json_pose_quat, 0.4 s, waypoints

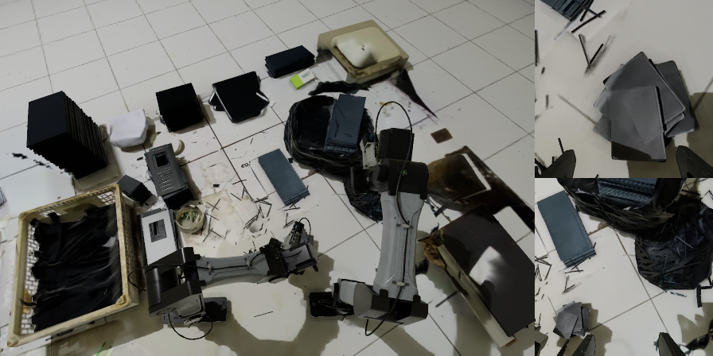R 274 -272 317, 46 -1 -89, 0 -100 1, 49. L 160 -77 72, 49 -22 -84, -45 -90 -3, 83. Camera -92 -11 987, 50 0 -87, -4 -100 -2
{"right": {"position": [0.274, -0.272, 0.317], "rotation": [0.005, 0.971, 0.000, 0.239], "gripper": 0.049}, "left": {"position": [0.160, -0.077, 0.072], "rotation": [0.052, 0.933, -0.223, 0.277], "gripper": 0.083}}

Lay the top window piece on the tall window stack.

{"right": {"position": [0.275, -0.272, 0.317], "rotation": [0.005, 0.971, 0.001, 0.239]}, "left": {"position": [0.157, -0.086, 0.077], "rotation": [0.066, 0.932, -0.223, 0.277], "gripper": 0.084}}
